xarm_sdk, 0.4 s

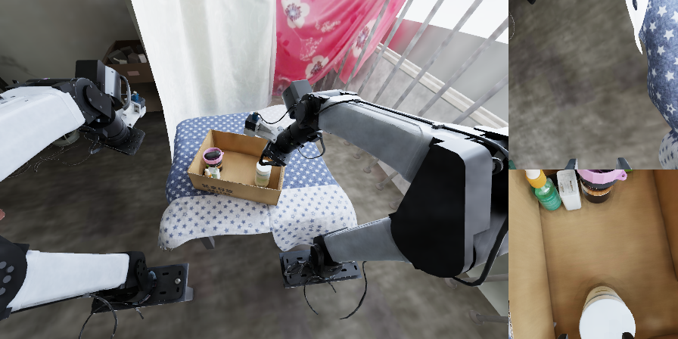R 281 -105 162, 22 47 -85, 89 -46 -3, 35. L 329 281 192, 43 28 -86, -23 -89 -40, 27. Camera -65 -17 580, 59 -10 -80, -11 -99 4
right.set_servo_cartesian([280.9, -104.5, 161.7, -178.2, -31.2, 61.6])
right.set_gripper_position(311)
left.set_servo_cartesian([328.7, 281.4, 192.4, -154.9, -18.3, -23.2])
left.set_gripper_position(240)

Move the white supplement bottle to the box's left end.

right.set_servo_cartesian([280.8, -119.9, 159.9, -179.6, -29.3, 60.2])
right.set_gripper_position(312)
